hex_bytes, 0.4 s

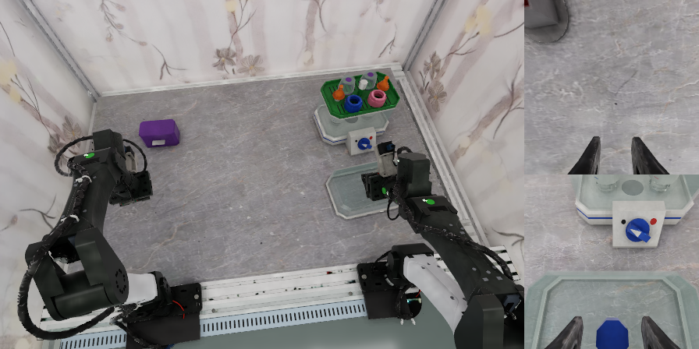R 294 778 401, -16 70 69, 97 0 23, 53. L -345 766 340, -4 99 16, 97 0 26, 28. Camera 872, -2 89 47, 100 2 0

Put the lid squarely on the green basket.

7C98028207F07DA80F712800800800800800800B68
